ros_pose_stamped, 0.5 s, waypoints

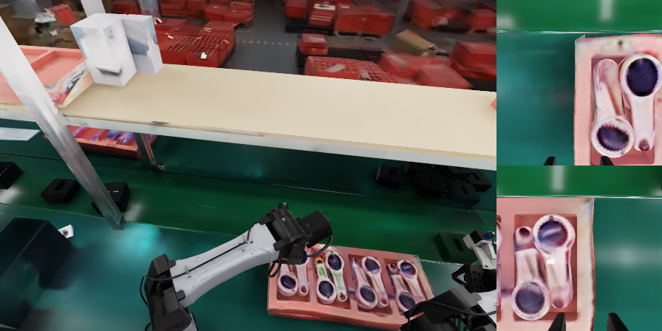R 189 -498 231, 42 2 -91, -1 -100 -2, 29. L 211 -8 226, 36 0 -93, -1 -100 -1, 29. Camera -96 68 871, 70 4 -71, 9 -99 3
right_pose: {position: {x: 0.1895, y: -0.4976, z: 0.2305}, orientation: {x: -0.976, y: 0.007, z: -0.215, w: 0.010}}
right_gripper: {position: 0.0293}
left_pose: {position: {x: 0.2112, y: -0.0077, z: 0.2262}, orientation: {x: -0.983, y: 0.007, z: -0.183, w: 0.003}}
left_gripper: {position: 0.0294}

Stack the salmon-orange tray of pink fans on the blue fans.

right_pose: {position: {x: 0.1895, y: -0.4983, z: 0.2309}, orientation: {x: -0.976, y: 0.006, z: -0.216, w: 0.009}}
right_gripper: {position: 0.0290}
left_pose: {position: {x: 0.2116, y: -0.0087, z: 0.2282}, orientation: {x: -0.983, y: 0.007, z: -0.185, w: 0.000}}
left_gripper: {position: 0.0282}
